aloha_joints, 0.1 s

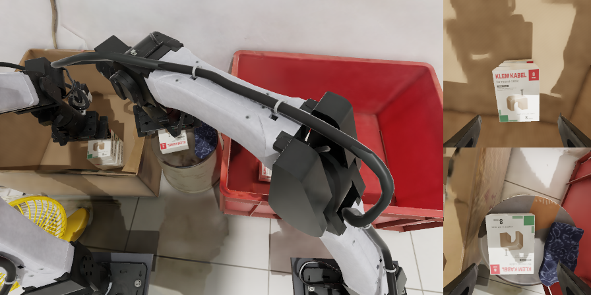R joints 54 135 126 -70 11 39, 323 126 256, 25 4 -97, 23 -97 2, 84. L joints 18 111 62 -33 1 11, 343 368 151, 16 4 -99, 12 -99 -2, 83. Camera 46 6 730, 43 1 -90, 3 -100 0
[0.312, 1.930, 1.088, -0.572, 0.020, 0.187, 0.90, 0.934, 2.358, 2.196, -1.230, 0.185, 0.681, 0.91]

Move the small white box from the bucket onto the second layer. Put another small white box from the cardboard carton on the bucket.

[0.326, 1.955, 1.075, -0.543, 0.046, 0.210, 0.91, 0.944, 2.357, 2.172, -1.203, 0.173, 0.673, 0.92]
